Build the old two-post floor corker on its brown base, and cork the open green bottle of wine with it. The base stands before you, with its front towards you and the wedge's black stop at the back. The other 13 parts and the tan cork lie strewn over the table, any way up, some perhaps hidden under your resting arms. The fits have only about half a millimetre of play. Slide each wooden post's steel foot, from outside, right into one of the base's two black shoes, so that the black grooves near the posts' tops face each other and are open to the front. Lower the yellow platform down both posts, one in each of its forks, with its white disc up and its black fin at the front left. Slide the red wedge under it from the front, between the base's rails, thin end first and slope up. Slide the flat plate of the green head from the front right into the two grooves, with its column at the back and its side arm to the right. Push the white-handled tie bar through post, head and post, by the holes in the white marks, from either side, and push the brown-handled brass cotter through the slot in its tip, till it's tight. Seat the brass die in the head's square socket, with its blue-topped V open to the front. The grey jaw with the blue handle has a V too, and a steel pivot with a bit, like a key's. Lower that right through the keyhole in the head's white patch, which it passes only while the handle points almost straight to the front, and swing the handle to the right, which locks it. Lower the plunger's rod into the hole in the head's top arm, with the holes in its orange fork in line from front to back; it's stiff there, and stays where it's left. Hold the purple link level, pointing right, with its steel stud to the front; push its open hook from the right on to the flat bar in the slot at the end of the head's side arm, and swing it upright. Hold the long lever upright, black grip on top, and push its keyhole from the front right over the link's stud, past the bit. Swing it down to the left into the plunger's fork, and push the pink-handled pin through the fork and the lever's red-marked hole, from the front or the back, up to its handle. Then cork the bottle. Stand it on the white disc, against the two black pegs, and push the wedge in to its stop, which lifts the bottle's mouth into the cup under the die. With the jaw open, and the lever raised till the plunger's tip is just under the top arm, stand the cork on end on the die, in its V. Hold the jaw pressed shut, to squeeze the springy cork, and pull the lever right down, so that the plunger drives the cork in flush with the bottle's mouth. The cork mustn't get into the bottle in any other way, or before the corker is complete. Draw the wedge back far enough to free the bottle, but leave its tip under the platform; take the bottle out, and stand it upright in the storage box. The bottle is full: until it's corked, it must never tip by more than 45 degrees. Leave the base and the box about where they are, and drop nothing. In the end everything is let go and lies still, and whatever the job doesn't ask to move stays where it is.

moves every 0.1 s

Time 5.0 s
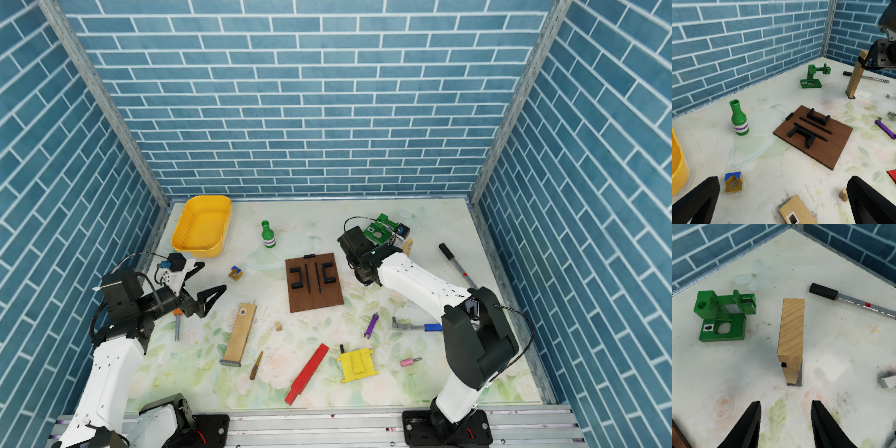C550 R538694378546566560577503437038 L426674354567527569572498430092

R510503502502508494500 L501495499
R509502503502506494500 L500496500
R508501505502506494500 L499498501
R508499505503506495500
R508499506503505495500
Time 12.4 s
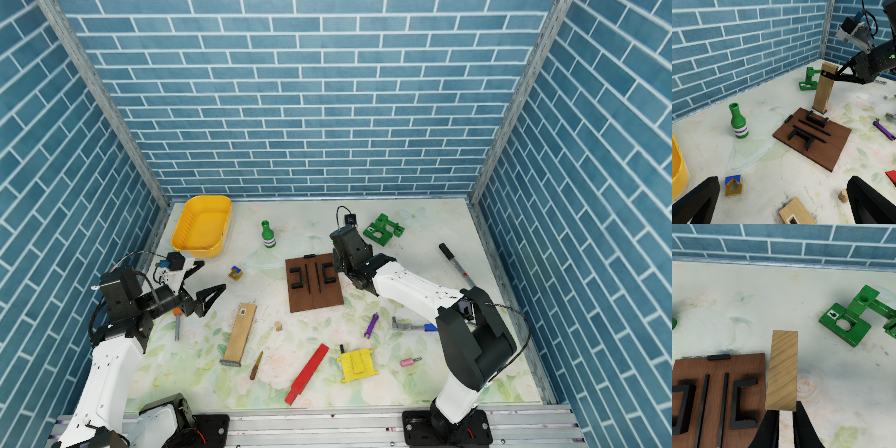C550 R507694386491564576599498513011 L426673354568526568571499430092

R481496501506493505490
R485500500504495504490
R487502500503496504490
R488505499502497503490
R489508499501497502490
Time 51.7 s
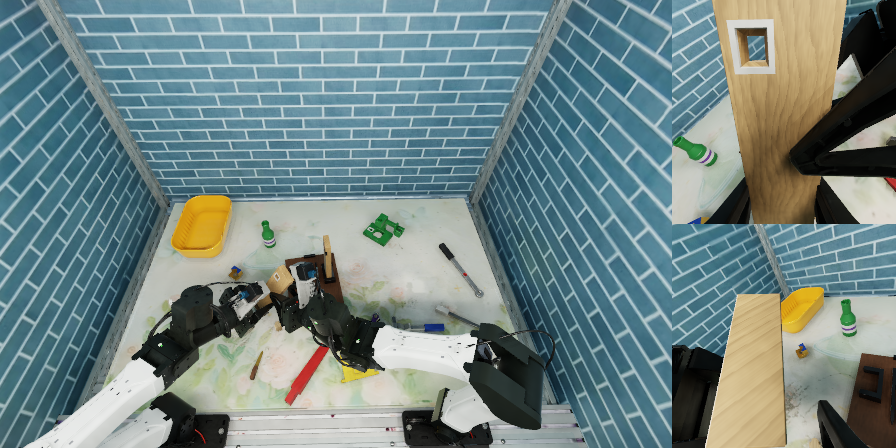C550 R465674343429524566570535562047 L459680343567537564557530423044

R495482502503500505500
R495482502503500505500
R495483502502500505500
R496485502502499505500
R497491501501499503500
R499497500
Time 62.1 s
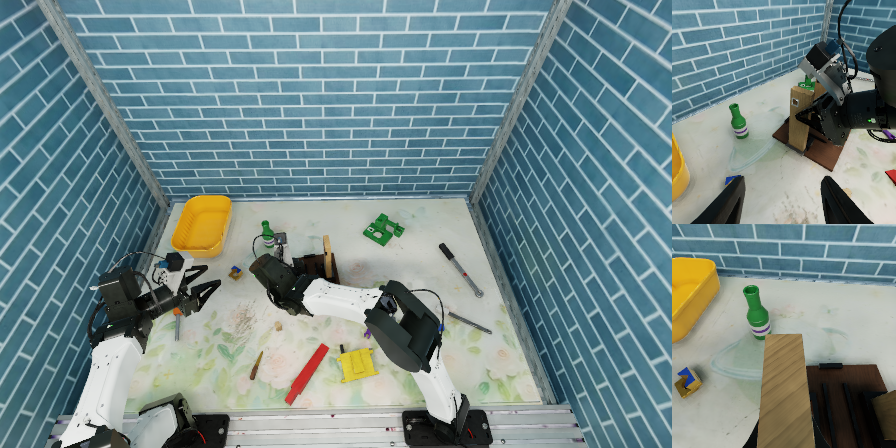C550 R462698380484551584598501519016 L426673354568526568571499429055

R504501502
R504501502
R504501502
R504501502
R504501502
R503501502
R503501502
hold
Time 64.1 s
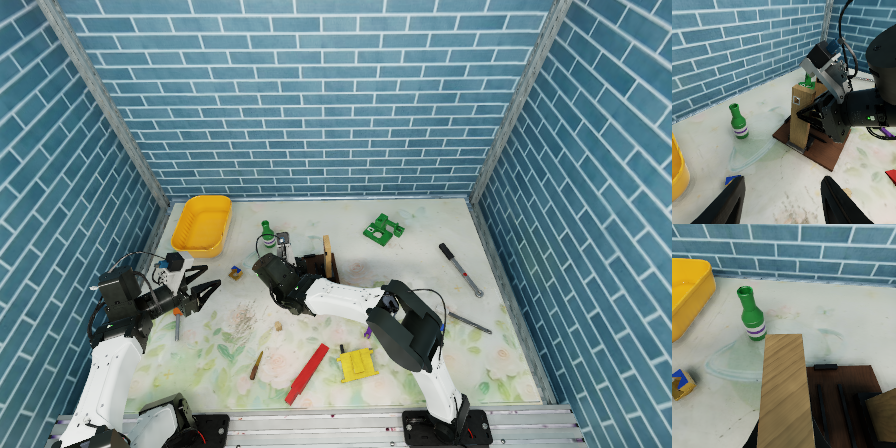C550 R463698381484551585598500518016 L426673354568526568571499429055

R505501500
R505501500
R505500500
R504501500
R504501500
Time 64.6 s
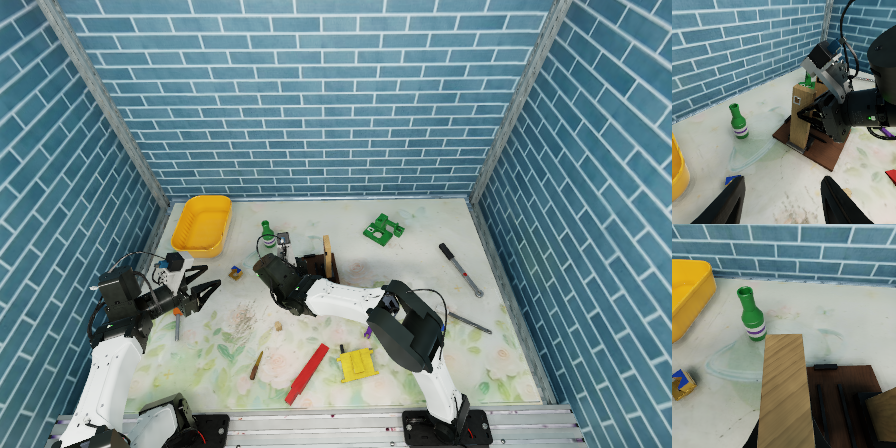C550 R464698380484551585598501518016 L426673354568526568571499429055

R504501500
R504501500
R503501501
R503501501
R503501501
R503501501
R502501501
R502501501
R502501501
R502501500
R502501500
R502501501
R502501500
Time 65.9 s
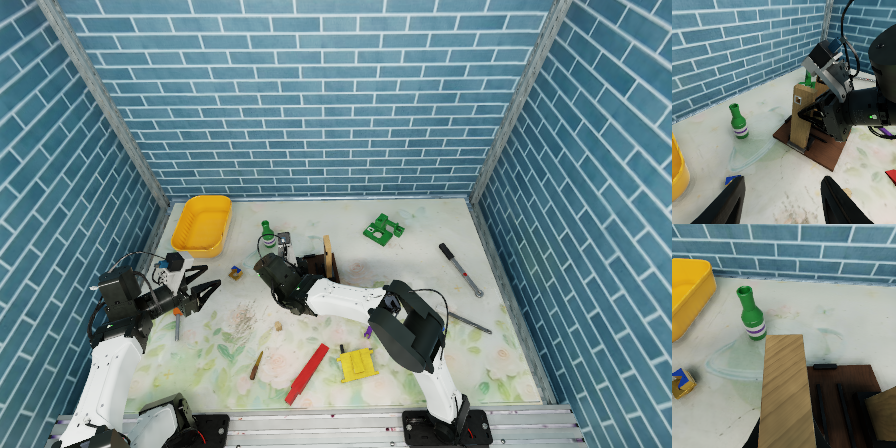C550 R464698380484551584598501518016 L426673354568526568571499429055

hold
R503501501
R505501502
R505501501
R505501501
R504501501
R503501501
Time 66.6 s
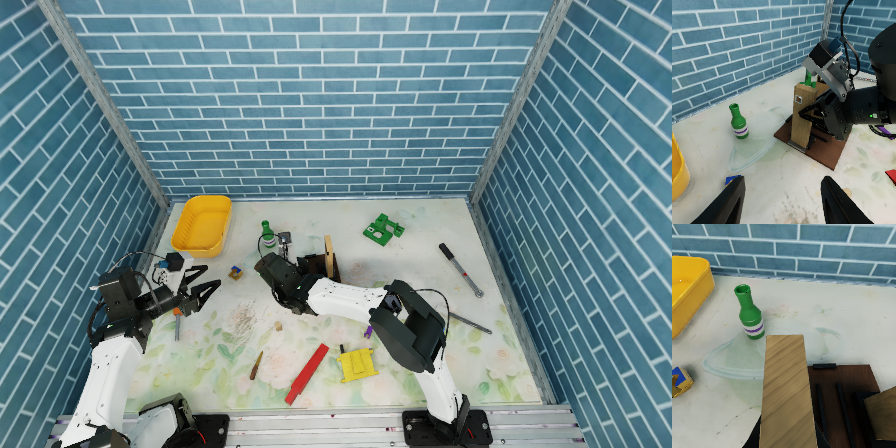C550 R465698380484552584598499519016 L426673354568526568571499429055

R503501501
R503501501
R502501501
R501501501
hold
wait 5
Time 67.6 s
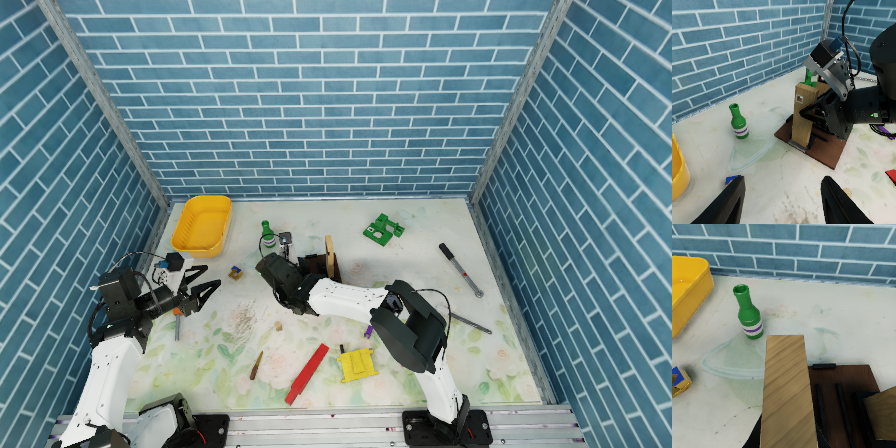C550 R465698380484551584598499519016 L426673354568526568571499429055

hold
R500500501
R500499500
R500499500500500500514
R500499500500500500507
R495499498
R485500491498496505500
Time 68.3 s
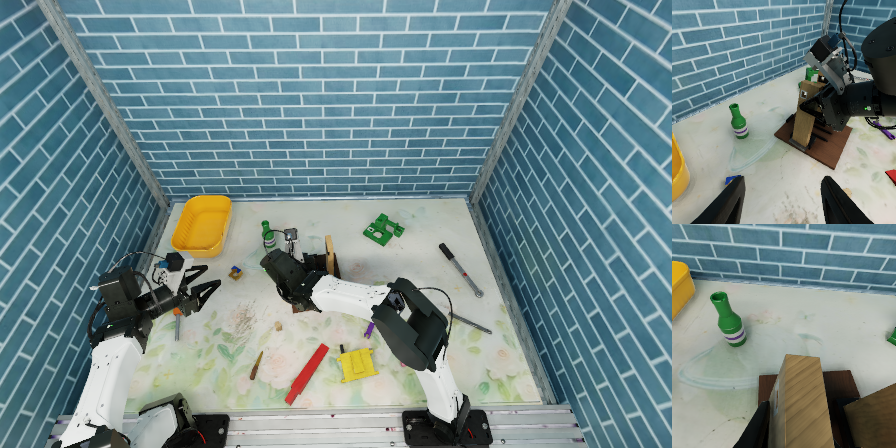C550 R470697384491550586599495513024 L426673354568526568571499429055

R482502489497494505500
R484502490497495505500
R485501491498495505500
R488501493498496504500
R491500496498497504500
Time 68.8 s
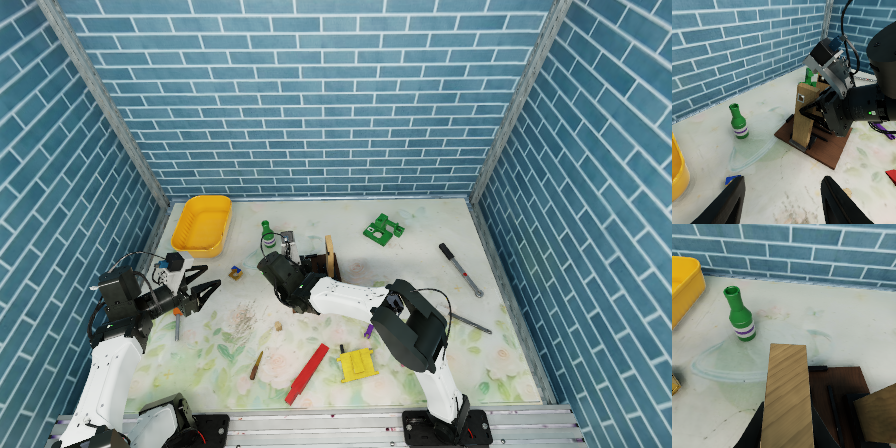C550 R467698381487551585598497517024 L426673354568526568571499429055

R495500499499499503500
R498499500
R499498501
R500498501
R500498501
R500498501
R500498501
R500498501
R500498501
R500498501
R500498501
R500498501501500500495
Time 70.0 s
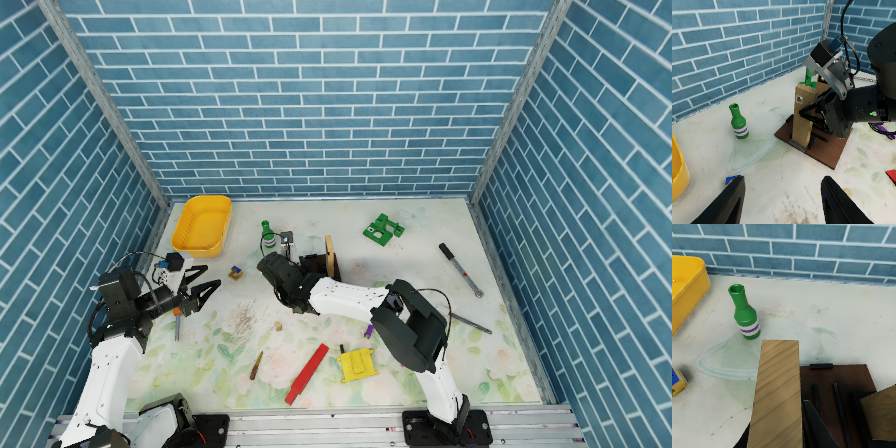C550 R466698381485552584598499518023 L426673354568526568571499429055

R500498501501500500495
R500498501501500500495
R500499501501500500495
R500499501500500500495
R501499500500500500495
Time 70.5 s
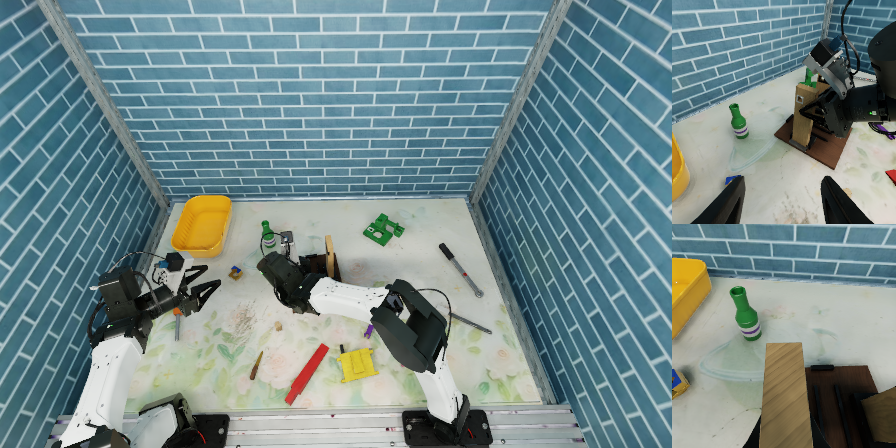C550 R466698381485551584598500518016 L426673354568526568571499429055

R501500500500500499495
R501500500500500499495
R501500500500500500509
hold
hold
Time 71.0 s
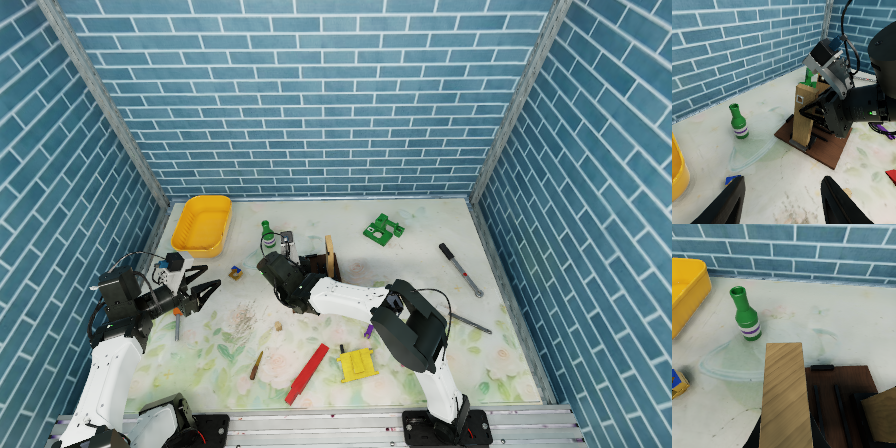C550 R466698381485551584598500518016 L426673354568526568571499429055

hold
R502500501
R504499501
R506499501
R506499500
R505499500
R503500501
R502501501
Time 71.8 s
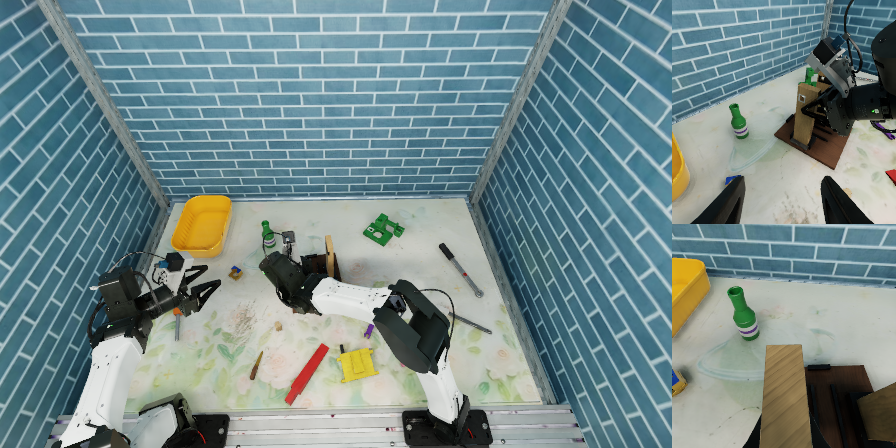C550 R467697381485551585598499518016 L426673354568526568571499429055

hold
hold
hold
hold
hold
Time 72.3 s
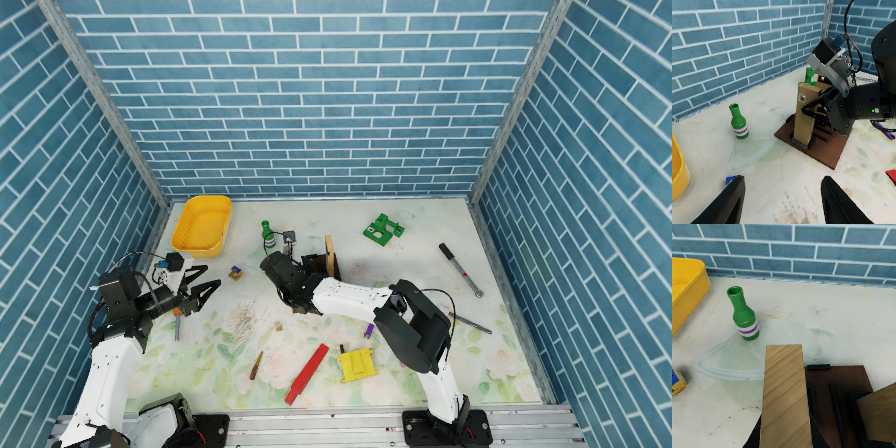C550 R468697381484551584598500518016 L426673354568526568571499429055

hold
hold
R501500501
R503500502
R503500502
R502500501
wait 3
R502500501
R503500502
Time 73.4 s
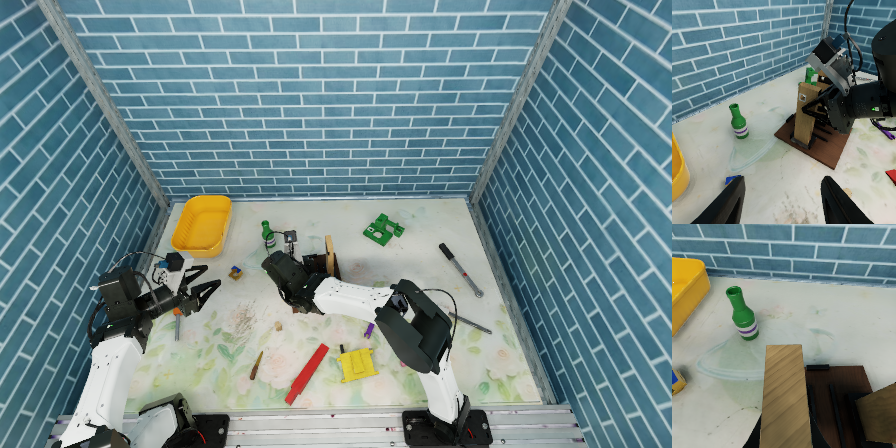C550 R468697381484552584598500519016 L426673354568526568571499429055

R505500502
R506500502
R505500502
R503500502
hold
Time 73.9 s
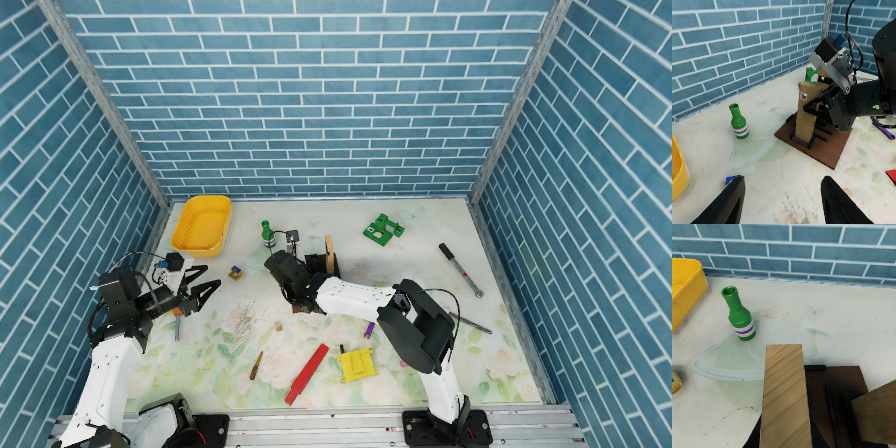C550 R470697381484552584598500519016 L426673354568526568571499429055

hold
hold
R501499500
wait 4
R501499500500500500526
R500499500500500500526
R500500499500500499515
R499504498
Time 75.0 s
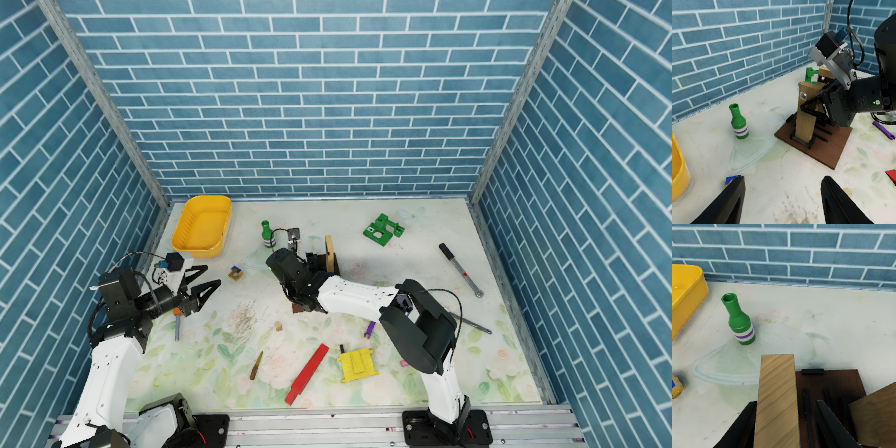C550 R470696382484550585598501518041 L426673354568526568571499429055

R499506498
R499505498
R500505498
R500505499
R501505499
R500505499
R500505499
R500504500
R499504500
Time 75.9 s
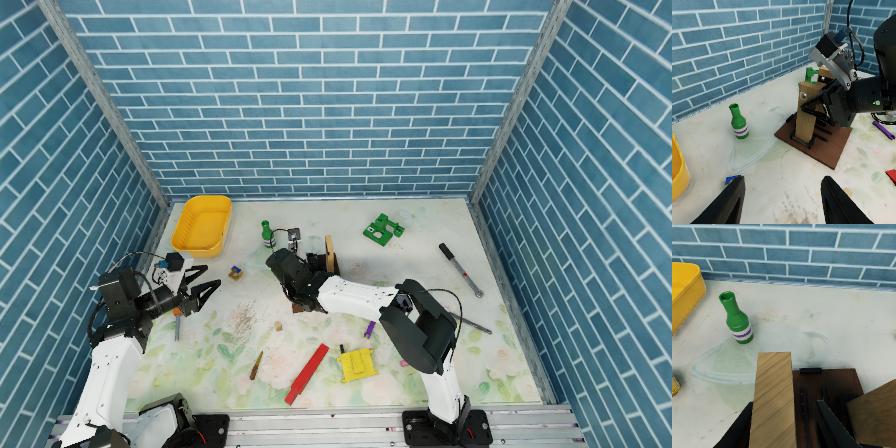C550 R471696382485551585598500518041 L426673354568526568571499429055

R499503500
R499503500
R499503500
R499503500
R499503500
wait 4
R500497497
R501495493
R501493490
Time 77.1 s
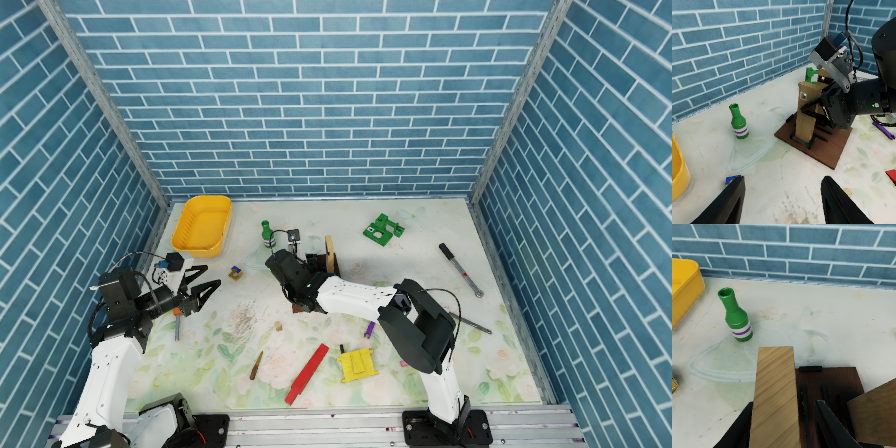C550 R470697382485551584598499518041 L426673354568526568571499429055

R503491488
R505488484
R507483481
R509473477
R510465476501502503500
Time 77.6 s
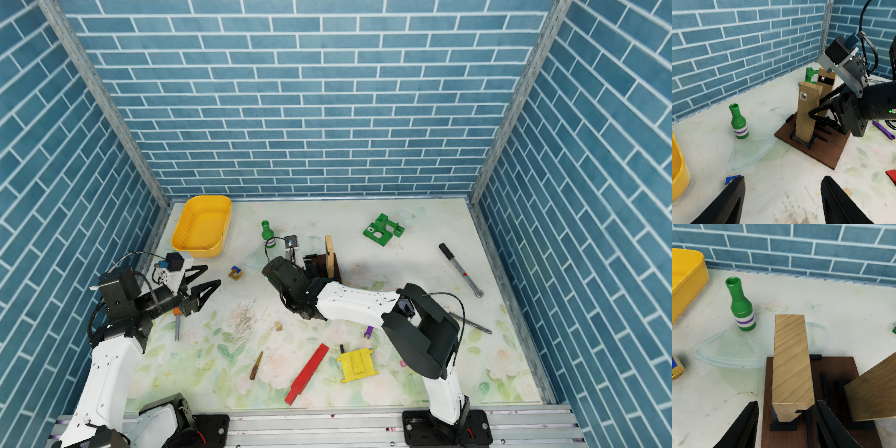C550 R470696375485553584598497520041 L426673354568526568571499429055

R515472468496501501505
R521482462490500500505
R521492466489500499500
R525503464486500498500
R526511462483499498500
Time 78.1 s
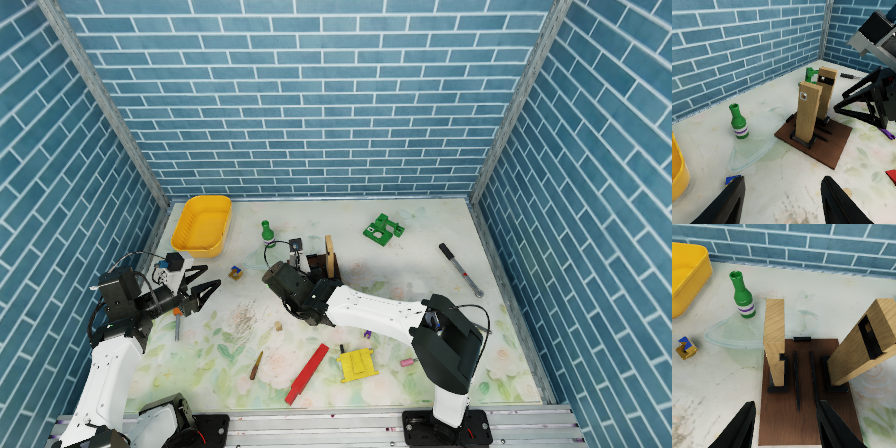C550 R475690365486559579598497520046 L426673354568526568571499429055

R526514460482498498500
R528512458481498498500
R528511456480499499500
R529511456480499498500
R530512455480499498500
